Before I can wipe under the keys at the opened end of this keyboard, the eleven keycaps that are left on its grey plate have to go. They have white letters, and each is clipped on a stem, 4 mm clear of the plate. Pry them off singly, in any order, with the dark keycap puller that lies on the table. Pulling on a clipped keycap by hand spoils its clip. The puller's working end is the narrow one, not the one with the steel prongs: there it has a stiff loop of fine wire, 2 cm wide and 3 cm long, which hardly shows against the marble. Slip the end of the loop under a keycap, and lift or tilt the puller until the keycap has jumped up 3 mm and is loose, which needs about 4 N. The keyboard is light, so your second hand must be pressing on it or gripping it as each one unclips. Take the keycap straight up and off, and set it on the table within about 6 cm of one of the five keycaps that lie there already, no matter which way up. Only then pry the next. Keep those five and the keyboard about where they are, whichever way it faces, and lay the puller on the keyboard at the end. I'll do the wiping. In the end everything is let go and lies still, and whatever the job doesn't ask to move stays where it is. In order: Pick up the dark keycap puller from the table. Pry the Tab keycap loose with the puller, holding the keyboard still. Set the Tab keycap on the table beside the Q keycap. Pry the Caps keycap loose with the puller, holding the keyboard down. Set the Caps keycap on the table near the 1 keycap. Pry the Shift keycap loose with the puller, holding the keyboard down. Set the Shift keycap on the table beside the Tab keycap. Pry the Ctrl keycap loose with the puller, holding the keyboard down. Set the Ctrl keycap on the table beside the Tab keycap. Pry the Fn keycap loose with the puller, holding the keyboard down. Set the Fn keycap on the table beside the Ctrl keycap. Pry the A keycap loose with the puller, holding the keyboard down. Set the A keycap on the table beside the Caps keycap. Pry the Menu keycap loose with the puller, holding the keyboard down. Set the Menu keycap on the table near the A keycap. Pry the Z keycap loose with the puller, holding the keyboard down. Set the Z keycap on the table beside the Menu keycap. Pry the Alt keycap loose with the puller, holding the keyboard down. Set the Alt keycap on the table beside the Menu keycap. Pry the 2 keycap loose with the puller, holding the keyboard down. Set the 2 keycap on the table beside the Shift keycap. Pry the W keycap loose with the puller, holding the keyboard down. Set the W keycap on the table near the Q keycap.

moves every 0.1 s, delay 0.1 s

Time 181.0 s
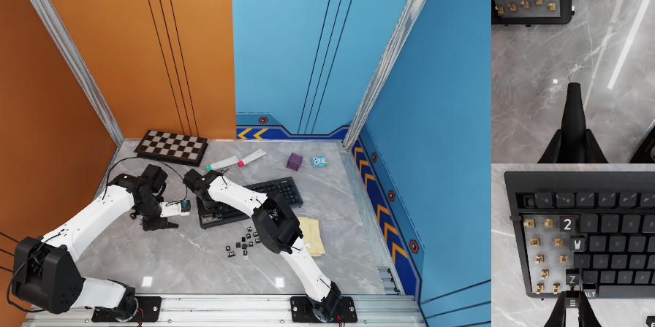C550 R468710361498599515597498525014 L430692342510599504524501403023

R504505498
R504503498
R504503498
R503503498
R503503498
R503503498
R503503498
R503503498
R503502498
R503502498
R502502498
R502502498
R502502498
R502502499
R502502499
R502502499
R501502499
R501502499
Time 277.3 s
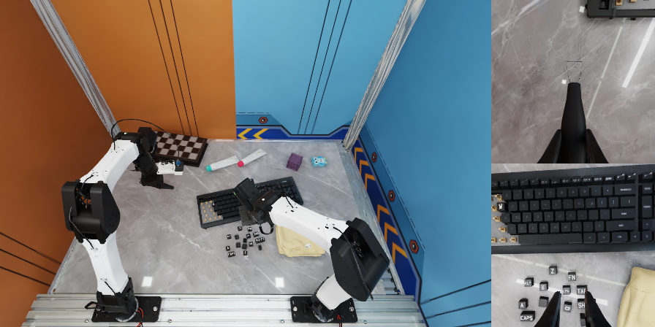C550 R503696354490592538598502522025 L418691382510599504524501403023

R492501529494497498500
R492503527494496498500
R492505528493496497500
R489509537492497496500
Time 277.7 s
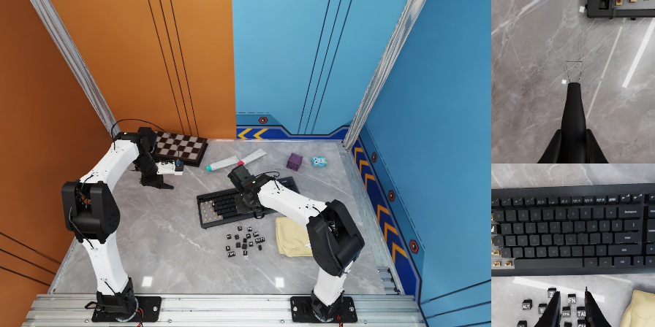C550 R500698365493594533598499522025 L418691382510599504524501403023

R493508528493497497500
R497514521494497498500 L515501495
R498518517495497499500 L529502490500500499490
R496517519496497500500 L531502489
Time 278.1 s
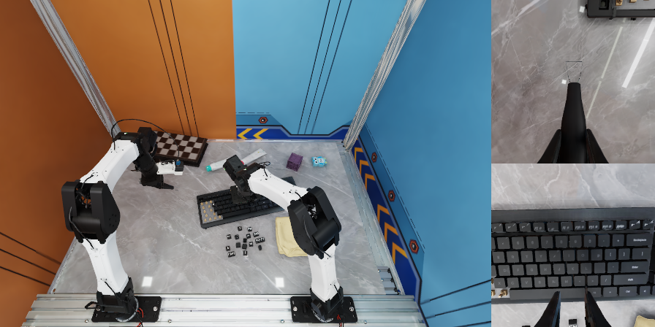C550 R497704374497596529597496522025 L420692381511599504523501403023

R497515514497498501500 L538502487500500498490
R497508509499498502500 L539503488501498497490
R497503506500498503500 L541505486500497496490
R497503506501498503500 L542508486500496496490
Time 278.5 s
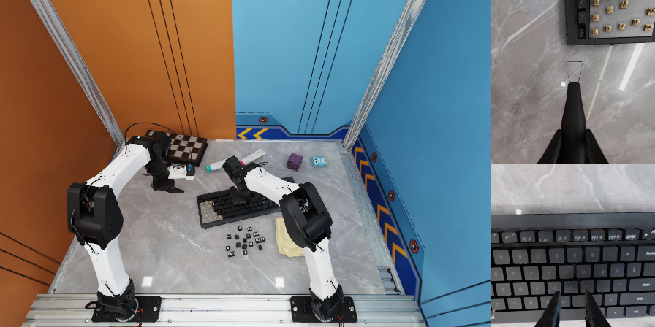C550 R497709376498596527597496523025 L432693377512599503520500402023

R498506504500498502500 L542509487501497496490
R500508503499498502500 L537510488501496497490
R501508501498498501500 L529508491501496497490
R501508501498498501500 L520509495501496498490
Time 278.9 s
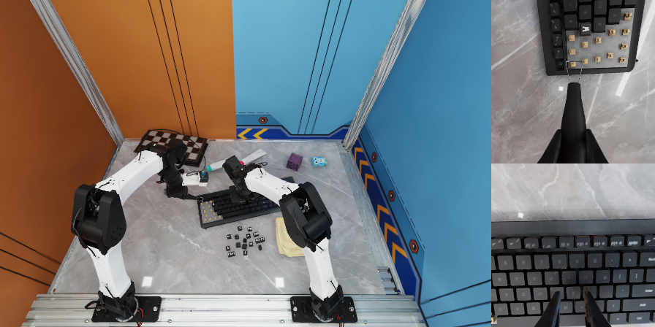C550 R496710377497596528597496523025 L444696372514599502520500402023

R501508501498498501500 L514511496501496498490
R501508500498498501500 L511513496501497498490
R502508500498498501500 L509512496501497499490
R502508500498498501500 L510509498
